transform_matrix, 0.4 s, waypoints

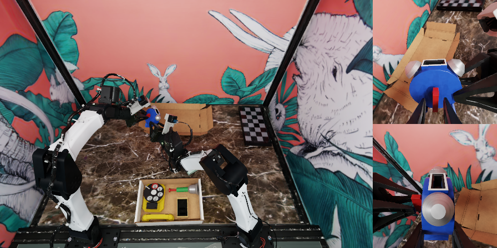R 441 84 188, 85 52 3, 43 -67 -61, 32. L 459 123 226, 44 -66 -61, -90 -38 -24, 25. Camera -126 -58 870, 64 -1 -77, -1 -100 0
right matrix: 0.296 0.431 0.852 0.441 -0.530 -0.669 0.522 0.084 0.795 -0.606 0.030 0.188; gripper: 0.032
left matrix: 0.078 -0.895 0.439 0.459 -0.652 -0.379 -0.656 0.123 0.754 -0.235 -0.613 0.226; gripper: 0.025

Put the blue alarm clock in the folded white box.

right matrix: 0.296 0.430 0.853 0.442 -0.531 -0.669 0.521 0.083 0.794 -0.607 0.030 0.188; gripper: 0.010
left matrix: 0.079 -0.897 0.436 0.458 -0.653 -0.377 -0.657 0.123 0.754 -0.232 -0.615 0.226; gripper: 0.000
